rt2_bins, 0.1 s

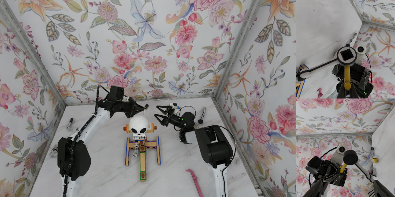R 503 -98 171, 52 84 12, -1 15 -99, 71. L 504 -15 204, 27 -81 -53, 35 -43 83, 7. Camera -60 -28 866, 70 -3 -72, -6 -100 -2

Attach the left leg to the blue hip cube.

0 128 128 128 128 128 128 60 128 128 128 128 128 128 255
